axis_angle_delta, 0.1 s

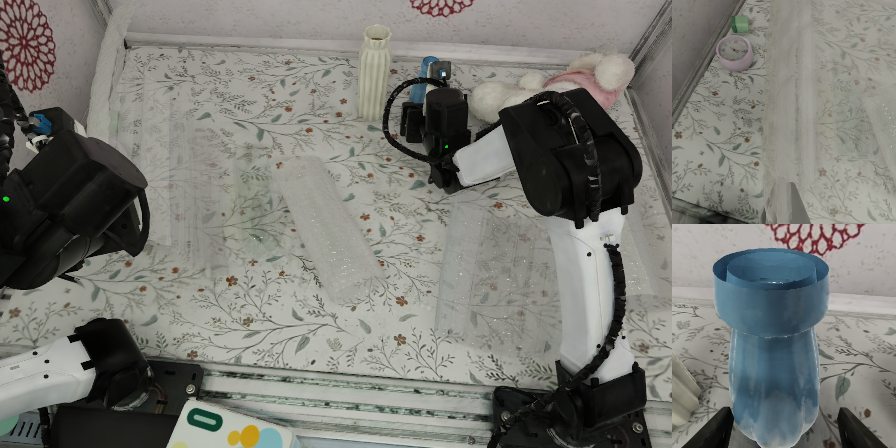R 561 -125 47, 94 7 -33, 8 -100 2, 71. L 151 290 242, 67 17 -73, 30 -95 5, 4. Camera -121 3 692, 52 4 -85, 8 -100 0

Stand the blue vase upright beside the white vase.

right position: -2.7 0.1 4.6; rotation: 0.42 -0.89 -0.18 3.2; gripper: 7.1
left position: 1.1 -0.8 2.5; rotation: 0.39 0.09 -0.92 2.4; gripper: 0.0
